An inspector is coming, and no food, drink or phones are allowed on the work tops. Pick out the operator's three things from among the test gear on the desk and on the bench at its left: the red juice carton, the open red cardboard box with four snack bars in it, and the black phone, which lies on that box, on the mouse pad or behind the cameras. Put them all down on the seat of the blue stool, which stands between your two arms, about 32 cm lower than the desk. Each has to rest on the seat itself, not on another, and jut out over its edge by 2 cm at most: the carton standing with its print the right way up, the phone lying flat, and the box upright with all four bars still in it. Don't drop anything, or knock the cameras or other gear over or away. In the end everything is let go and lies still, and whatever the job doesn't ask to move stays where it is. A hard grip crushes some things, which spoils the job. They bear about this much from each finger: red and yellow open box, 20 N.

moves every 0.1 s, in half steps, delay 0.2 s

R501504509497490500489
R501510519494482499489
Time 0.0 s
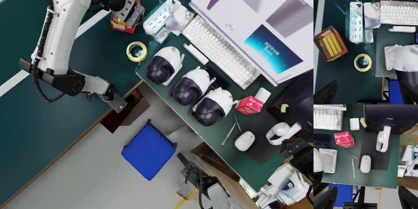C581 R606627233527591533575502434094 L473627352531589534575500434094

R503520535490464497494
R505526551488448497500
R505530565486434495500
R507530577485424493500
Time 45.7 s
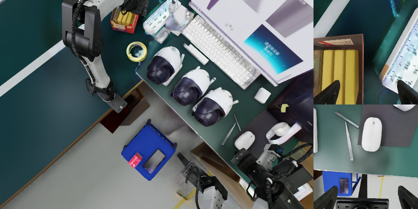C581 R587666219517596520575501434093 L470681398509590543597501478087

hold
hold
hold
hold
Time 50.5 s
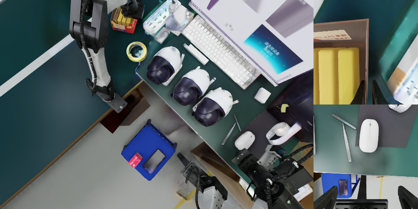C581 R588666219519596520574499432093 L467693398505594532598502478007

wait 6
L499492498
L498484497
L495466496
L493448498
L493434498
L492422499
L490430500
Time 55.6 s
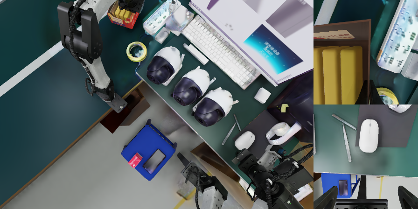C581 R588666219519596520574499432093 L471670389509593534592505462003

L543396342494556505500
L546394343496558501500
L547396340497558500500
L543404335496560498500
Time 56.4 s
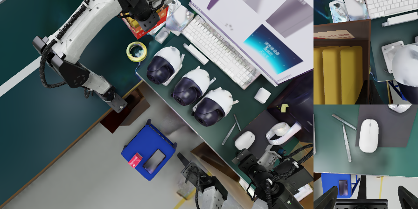C581 R588666219519596520574499432093 L491639350526592528555510417003

L514458319494558495500
L501472318494552495500
L490480324495546496500
L474490331495538496500
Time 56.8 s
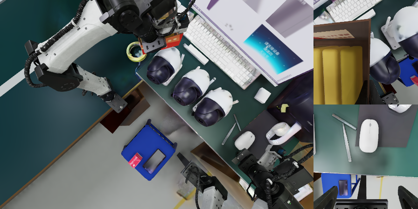C581 R588666219519596520574499432093 L500631323536592518522510403003

L461500341496530498500
L442516356498516501500
L435528369498506504500
L431544385498492507500
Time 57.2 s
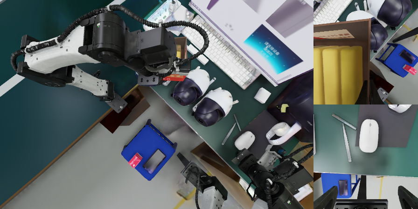C581 R588666219519596520574499432093 L501628293544590504492508401003

L433554395497478510500
L437566410501464512500
L446574418503456510500
L461602427508446511500
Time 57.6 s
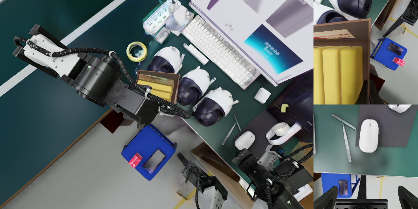C581 R588666219519596520574499432093 L492633268541591497482505402003

L473624428510442510500
L488638432511440505500
L496644436508442501500
L506648446509444499500
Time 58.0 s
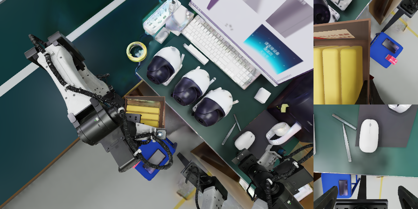C581 R588666219519596520574499432093 L484648251534594505496506400003

L507650452509446499500
L509654461510448497500
L509658469510452497500
L508660477509456496500
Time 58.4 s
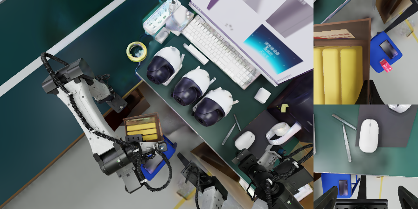C581 R588666219519596520574499432093 L485671236530595513519508402003

L507662485510456497500
L506662491510458497500
L504662495512460499500
L500662500510462500500
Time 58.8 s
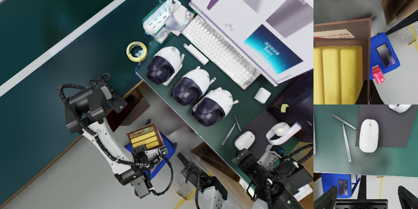C581 R588666219519596520574499432093 L488696226527595518538507408003

L500658503507462500500
L500654500504462499500
L500652500503462500500
L494646509504464502500
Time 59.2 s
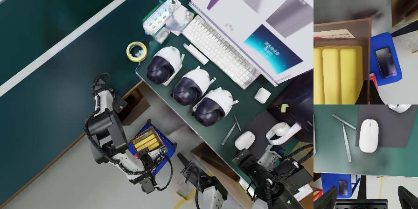C581 R588666219519596520574499432093 L490724221524594523554507416003

L487640519506464505500
L480620530506468508500
L476604535507472510500
L473576542508476511500
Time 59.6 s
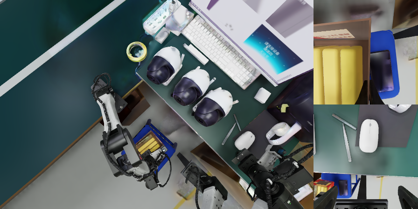C581 R588666219519596520574499432093 L493749215524595522565501424003

L474560546511480512500
L472536550514484512500
L470520551517488513500
L468510555518490514500
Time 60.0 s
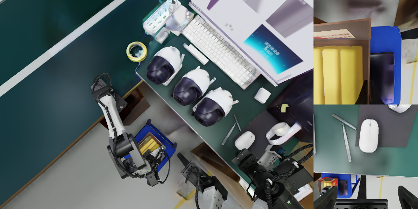C581 R588666219519596520574499432093 L493761213523595519571497430003

L468508555519492516500
L467508556519494516500
L466508559521494515500
L468508558521494515500
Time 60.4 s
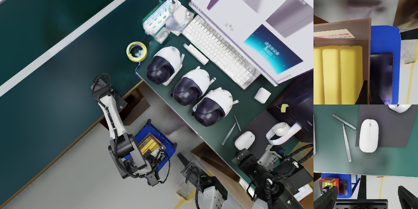C581 R588666219519596520574499432093 L493762213523596518573496432003

L467508556521496515500
L469506552519498513500
L474502546518500511500
L480500534513500508500
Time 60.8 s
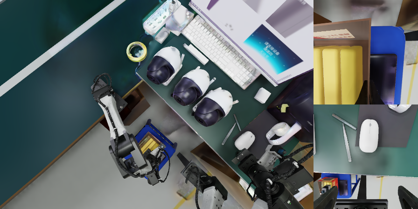C581 R588666219519596520574499432093 L492762215520596520575498433003

L486498522509500506500
L494498512505500504500
L498498504
hold
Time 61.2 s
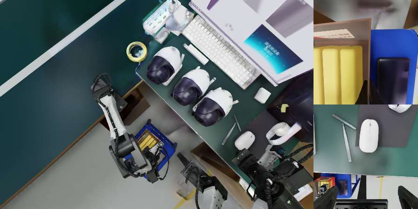C581 R588666219519596520574499432093 L489763219516595526575506434003

hold
L502500496
L502500496
L502500496
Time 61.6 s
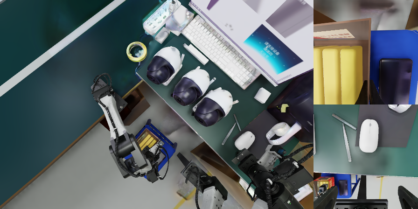C581 R588666219519596520574499432093 L489763220515595527575507434003

L502500496
L502500496
L502500496
hold
L502500496
hold
L502506496
L502512496
L502514496
L503516498
L504516495
L504514492
L506516491
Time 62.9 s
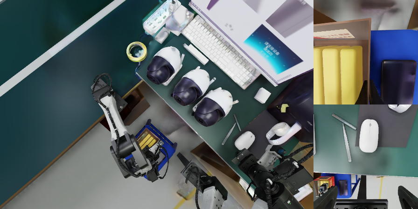C581 R588666219519596520574499432093 L489765221515595529575508434003

L506516488
L508516487495500496500
L507516485494502495500
L508518484494500495500
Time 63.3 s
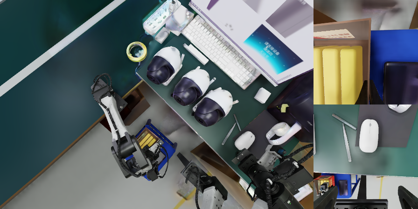C581 R588666219519596520574499432093 L488767222514594530575509434003

L508514484494500495500
L508516484494502495500
L508514484494502495500
L508516484494502495500
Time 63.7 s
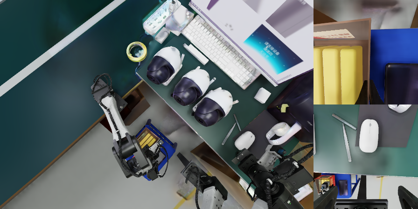C581 R588666219519596520574499432093 L488770222514594530575510434003

L508520484494500495500
L508522484494502495500
L507524482492502496500
L500500500500500500500
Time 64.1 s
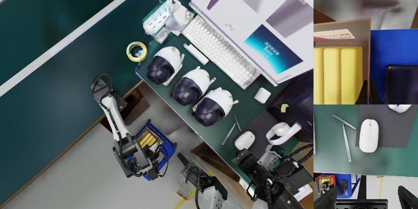C581 R588666219519596520574499432093 L489770222514594530575510435003

hold
hold
hold
L500502500500500500510
L500502500500500500510
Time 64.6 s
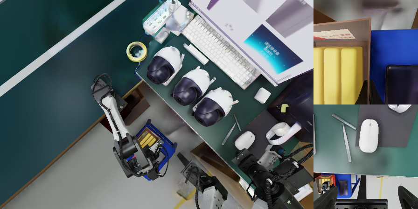C581 R588666219519596520574499432093 L489770222514594531575511435003

L500502497499500498507
L502502496
L502502496
L502502496
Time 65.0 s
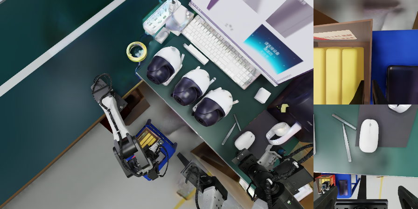C581 R588666219519596520574499432093 L488770222513594532575511435012

L502488496
L502474496496500498500
L502446496493500498500
L504418492491500494500
L505384489488500494500
L505368486484502492500
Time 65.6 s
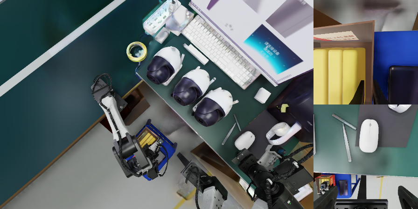C581 R588666219519596520574499432093 L488768224514594531575511435013

L503370490484502492500
L501382492484502492500
L501410492487502492500
L499430496491502494500
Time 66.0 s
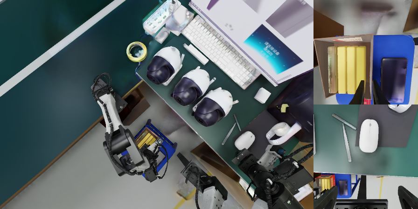C581 R588666219519596520574499432093 L488750223517595525575504434013

L499456496495502496500
L498470497
L498478497
L499480496
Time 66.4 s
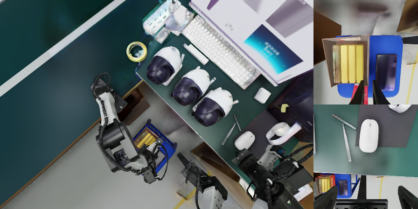C581 R588666219519596520574499432093 L488742223519596522575500434013

L500480497
L501480494
L501482494
L502486493
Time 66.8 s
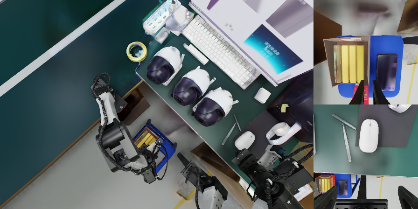C581 R588666219519596520574499432093 L488742223519596522575500434013

L500494497
hold
hold
hold
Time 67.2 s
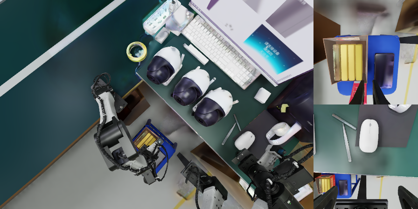C581 R588666219519596520574499432093 L488739222520596520575499434013

hold
hold
hold
hold
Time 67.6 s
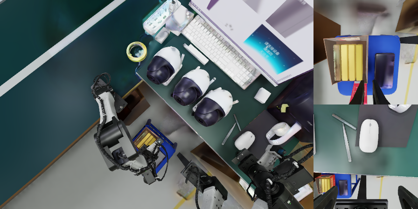C581 R588666219519596520574499432093 L488739223520596521575499434013

hold
hold
hold
hold
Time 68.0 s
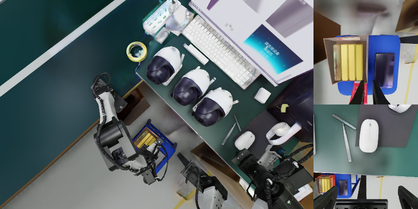C581 R588666219519596520574499432093 L488739223520596521575499434013

hold
hold
hold
hold
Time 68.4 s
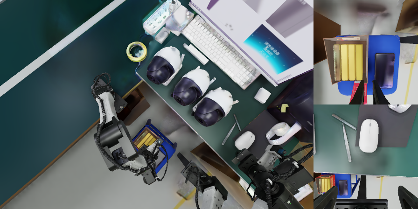C581 R588666219519596520574499432093 L488739223520596521575499434013

done
